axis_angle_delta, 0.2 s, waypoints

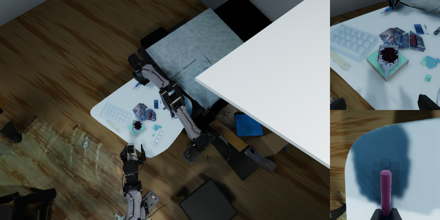R 522 -295 22, 17 1 -99, -99 -1 -17, 12. L 249 27 106, 65 -63 -42, -69 -72 1, 80. Camera 3 42 1368, 20 -21 -96, -73 -68 0

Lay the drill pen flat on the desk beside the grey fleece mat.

right position: 0.1 0.2 0.4; rotation: -0.07 -0.55 -0.83 1.9; gripper: 0.7
left position: 0.0 0.0 0.0; gripper: 8.0
